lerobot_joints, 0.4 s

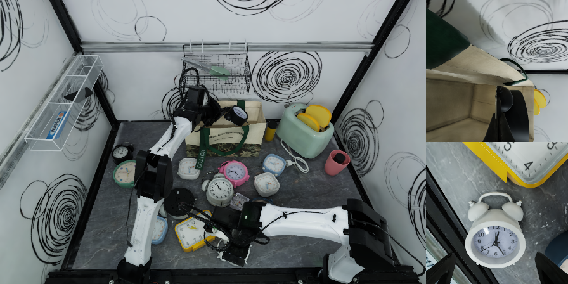R joints 70 97 66 -55 0 3, 99 -9 77, 2 8 -100, 93 -36 -1, 93. L joints -19 139 130 -23 27 -60, 601 21 213, 58 -67 -46, 9 -50 86, 4. Camera -126 74 886, 64 -1 -77, -1 -100 0
{"right_j1.pos": 70.2, "right_j2.pos": 96.6, "right_j3.pos": 66.3, "right_j4.pos": -55.2, "right_j5.pos": -0.3, "right_j6.pos": 2.5, "right_grip.pos": 99, "left_j1.pos": -18.6, "left_j2.pos": 138.6, "left_j3.pos": 130.2, "left_j4.pos": -23.0, "left_j5.pos": 26.9, "left_j6.pos": -59.9, "left_grip.pos": 4}

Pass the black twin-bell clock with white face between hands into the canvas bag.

{"right_j1.pos": 70.2, "right_j2.pos": 96.6, "right_j3.pos": 66.3, "right_j4.pos": -55.2, "right_j5.pos": -0.3, "right_j6.pos": 2.5, "right_grip.pos": 100, "left_j1.pos": -18.8, "left_j2.pos": 140.7, "left_j3.pos": 130.9, "left_j4.pos": -30.7, "left_j5.pos": 22.2, "left_j6.pos": -38.4, "left_grip.pos": 0}
